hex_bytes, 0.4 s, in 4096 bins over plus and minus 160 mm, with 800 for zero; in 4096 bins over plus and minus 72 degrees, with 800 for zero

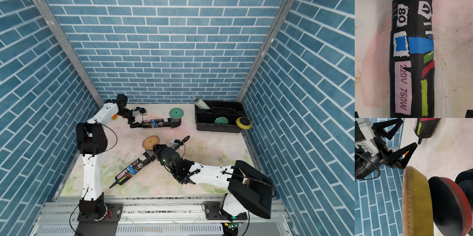R -109 640 327, -63 34 70, 23 94 -25, 17. L -237 710 567, 62 76 17, 8 15 -99, 92. Camera 798, 1 77 64, 100 -1 0

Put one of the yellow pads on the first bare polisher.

802805800800800800010800800800800800800001
